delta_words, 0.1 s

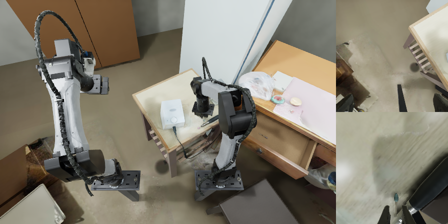R 198 802 483, 20 98 -3, 92 -20 -34, 16. L -278 527 445, -3 88 48, 100 3 2, 93. Camera 835, 1 84 54, 100 -1 0

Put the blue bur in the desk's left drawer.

R right 1 down 8 near 2 tipaway 0 open 1 L right 0 tipaway 0 open 1
